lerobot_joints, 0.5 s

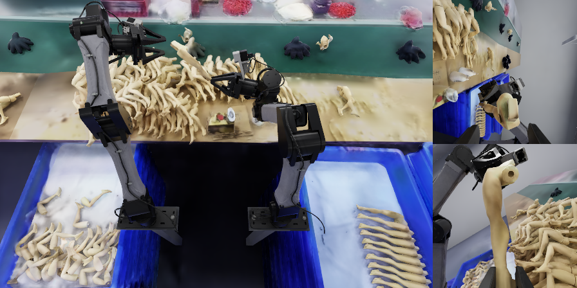R joints 9 110 60 70 -72 51, 404 -2 268, 15 98 13, 84 -6 -54, 20. L joints 13 129 151 -92 75 -20, 461 167 360, 30 -92 -26, 7 -25 97, 46. Camera -162 -7 884, 46 0 -89, 0 -100 1
{"right_j1.pos": 9.2, "right_j2.pos": 109.9, "right_j3.pos": 60.5, "right_j4.pos": 70.1, "right_j5.pos": -71.7, "right_j6.pos": 51.3, "right_grip.pos": 21, "left_j1.pos": 13.0, "left_j2.pos": 129.0, "left_j3.pos": 151.3, "left_j4.pos": -91.6, "left_j5.pos": 74.7, "left_j6.pos": -19.7, "left_grip.pos": 50}

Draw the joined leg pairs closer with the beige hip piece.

{"right_j1.pos": 9.3, "right_j2.pos": 110.0, "right_j3.pos": 60.9, "right_j4.pos": 67.3, "right_j5.pos": -72.0, "right_j6.pos": 50.0, "right_grip.pos": 0, "left_j1.pos": 13.1, "left_j2.pos": 127.9, "left_j3.pos": 149.7, "left_j4.pos": -90.3, "left_j5.pos": 74.7, "left_j6.pos": -19.6, "left_grip.pos": 49}
